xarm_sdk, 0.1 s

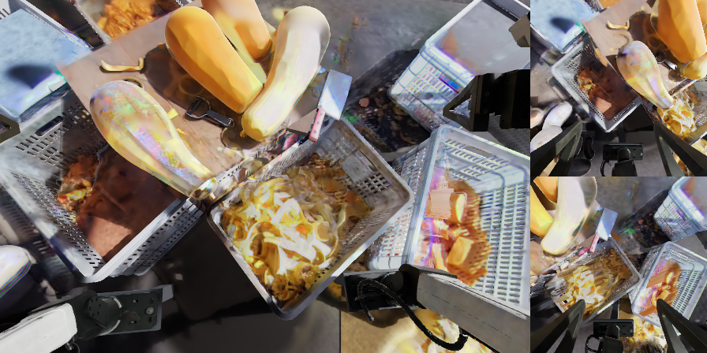R 274 -357 311, 44 1 -90, -2 -100 -2, 94. L 274 355 316, 45 -2 -89, 2 -100 3, 94. Camera 90 -7 611, 31 -6 -95, -7 -100 4
right.set_servo_cartesian([273.7, -356.5, 310.7, -178.8, -26.4, -2.0])
right.set_gripper_position(850)
left.set_servo_cartesian([274.3, 354.6, 316.2, 178.0, -26.9, 1.9])
left.set_gripper_position(850)

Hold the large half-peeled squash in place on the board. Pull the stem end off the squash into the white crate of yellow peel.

right.set_servo_cartesian([272.3, -351.6, 309.6, -178.8, -26.5, -1.9])
left.set_servo_cartesian([276.6, 349.7, 312.3, 178.1, -26.7, 3.6])
